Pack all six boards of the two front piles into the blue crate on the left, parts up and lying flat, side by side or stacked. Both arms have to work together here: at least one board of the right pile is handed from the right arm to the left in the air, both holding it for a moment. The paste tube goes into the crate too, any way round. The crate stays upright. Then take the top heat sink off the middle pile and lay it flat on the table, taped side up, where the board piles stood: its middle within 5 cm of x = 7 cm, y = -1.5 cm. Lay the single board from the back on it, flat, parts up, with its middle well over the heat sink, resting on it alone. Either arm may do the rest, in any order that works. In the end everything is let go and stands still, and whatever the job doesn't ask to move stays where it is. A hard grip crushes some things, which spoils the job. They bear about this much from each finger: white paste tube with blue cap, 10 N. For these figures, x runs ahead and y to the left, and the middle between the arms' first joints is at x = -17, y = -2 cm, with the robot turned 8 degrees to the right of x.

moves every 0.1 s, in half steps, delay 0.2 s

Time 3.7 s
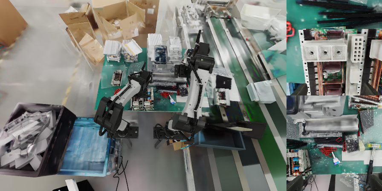C563 R561653365500589546600502495094 L495705356495598520600505503077

hold
hold
L500500500500500500460
L500500500500500500460
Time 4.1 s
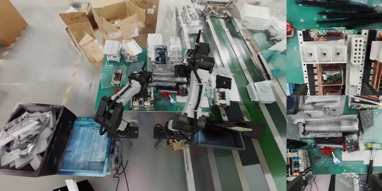C563 R561653365500589546600502495094 L495705356495598520600505503077

L500500500500500500460
L498500498500498502460
L498500498500498502460
L498500498500498502460
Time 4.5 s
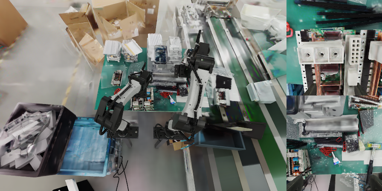C563 R561653365500589546600502495094 L495705356495598520600504502051

L493472491496498504490
L488444481490496505490
L462418483498480502490
L439400489506464497490
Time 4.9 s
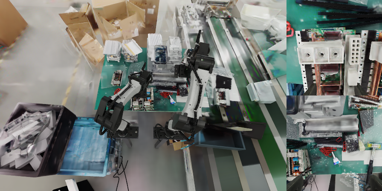C563 R561653365500589546600502495094 L494704355494598519600506504051

L391430475506458495490
L356458460506456497490
L341486448504460498490
L344512435498468498490
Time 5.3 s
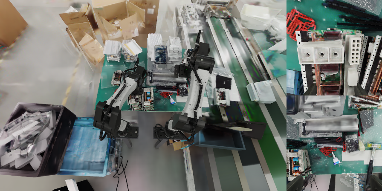C563 R561653365500589546600502495094 L480694356491597522596503526051

L354520432498472496490
L362518438502474496490
L375518428506474495490
L381518428512474497490
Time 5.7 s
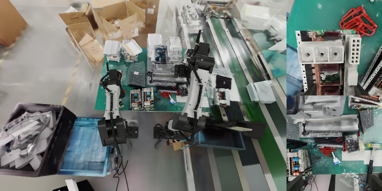C563 R561653365500589546600502495094 L451699343484598513584506554051

L394520417514474499490
L402522408516474503490
L417524397517476507490
L424524388517476511490
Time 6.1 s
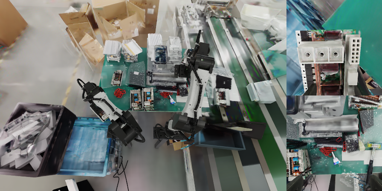C563 R561653365500589546600502495094 L432705325484599506565506576051

L430522382515476513490
L429522378514476517490
L429526374511474515490
L428532368509470515490
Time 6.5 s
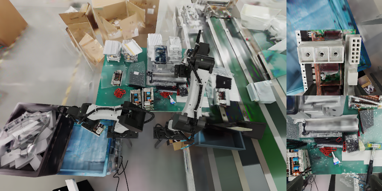C563 R561653365500589546600502495094 L423711300483599503540504591051

R482508498510506499500 L424532364506468518490
R461514495520510498500 L416530359504466522490
R426530476530516497489 L406540360500472528490
R407528466542522496489 L393548359495476533490
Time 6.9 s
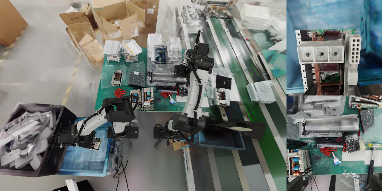C563 R558656364500589545600503495094 L419722278488599501514501599051

R396532459550526498486 L403578398493490535490
R398534463552530501492 L416600435493500533490
R393538471553530507488 L435612467493506531490
R387538476553528511492 L456622484496506526490
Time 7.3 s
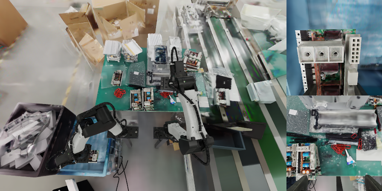C563 R536667353500581558600499501076 L411738261485599498501502600051

R392554477547522514490 L467618491500506522490
R398568479541516514493 L465612487500506522490
R437578493529518512500 L467590487500506522490
R466580505521518508500 L473572488500504520490
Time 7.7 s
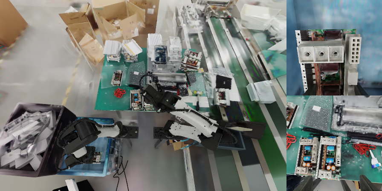C563 R514680343495571570600499508063 L413761263487599499502501600051

R493556513517518509500 L479548492502504518490
R505534514515514507500 L486536495503504516490
R503510512512508505500 L484518497503504514490
R503500510512506503500 L482506500505504514490
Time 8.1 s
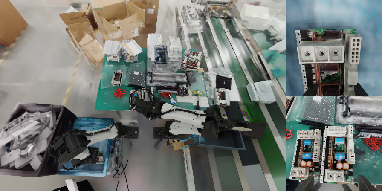C563 R511694342499569573600498503062 L415773262486599499502502600051

R503494510510506501500 L480498500505504514490
R505494508510506501500 L482498502505504512490
R507496507508506499500 L484498503507504511490
R508496505508504497500 L486498505507504509490
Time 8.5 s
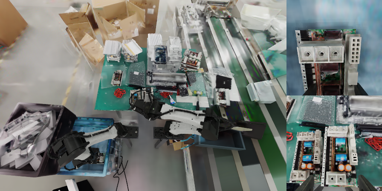C563 R510694343499567574600500502062 L414774262484599498502503600051

R506498505506504497500 L488498505507504509490
R506498503 L490500505505504506490
L494500503
hold
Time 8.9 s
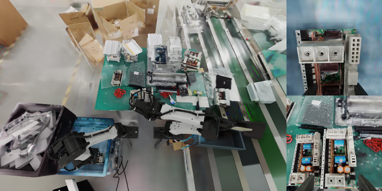C563 R511694344500565576600499500062 L413773262481598500503500600051

hold
hold
hold
R492528501500500502500 L498506496
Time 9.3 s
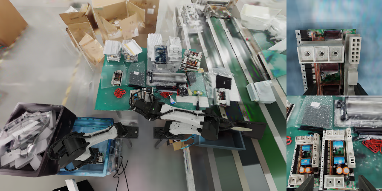C563 R511693344501565576600499500062 L413773262480598501504499600051

R486552501501498506500 L496514496498500502490
R490564499500498502500 L496518496
R492554497500498502500 L495518494498500502490
R488526499 L491508493498500502518
R488506501501500508500 L487502489498500502518
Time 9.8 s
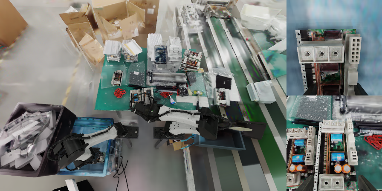C563 R512704343502566575600496500062 L414776263481598502504498600051

R488496503503500508500 L487498489496500502516
R492496503 L491500493
R494498501 L496500496
R496498500
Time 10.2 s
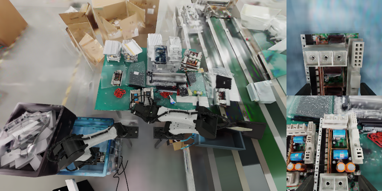C563 R511705343501565576600498501062 L413776262480598502504499600068

hold
hold
hold
hold
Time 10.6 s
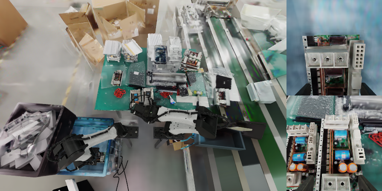C563 R510704343500565576600499501062 L412776262479598501504500600068

L504502502
L504502502
L504502502
L504502500
L504502500
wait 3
R500500500500500500460 L511474507504498496500
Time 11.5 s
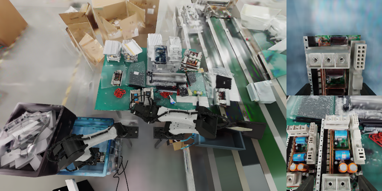C563 R510704343500565576600499501062 L412777262480598501504500600068

R500500500500500500460 L521448514507498491500
R500500500500500500460 L530404518509500489500
R500500500498500500469 L538368519509502491500
R500500500498500500469 L546352522509502491500
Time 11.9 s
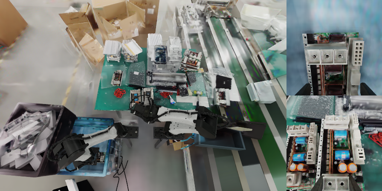C563 R510704343500565576600499501032 L413772262482598502504499600068

R500500500500500500469 L561354527511502487500
R500474500 L565358535515504483500
R500448500 L566358540517506483500
R486424499500468496490 L557356551513510483500
